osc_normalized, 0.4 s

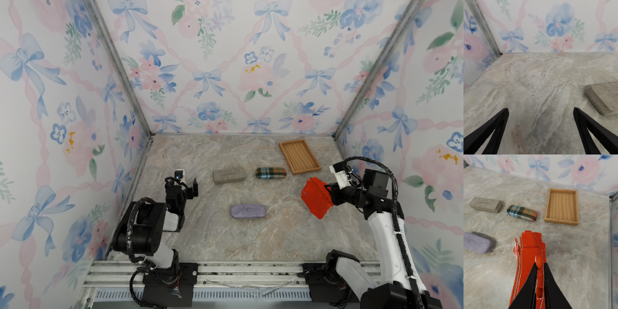R 271 -308 187, 68 28 -68, 36 -93 -2, 9. L 367 298 71, 95 3 -31, 2 -100 -2, 93. Camera -126 88 875, 63 -1 -77, 0 -100 2

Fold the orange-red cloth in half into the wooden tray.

[0.005, 0.000, 0.008, 0.002, -0.004, -0.009, 0.99, 0.000, 0.000, 0.000, 0.000, 0.000, 0.000, -1.00]
